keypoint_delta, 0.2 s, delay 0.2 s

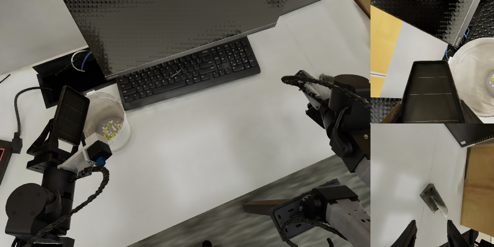R 360 638 272, 27 65 71, 56 -70 44, 40. L -243 542 144, -8 22 97, 47 87 -16, 68. Camera 761, 0 96 29, 100 0 0

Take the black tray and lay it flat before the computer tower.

R441473497505524460539537445 L530500504537466508481537493
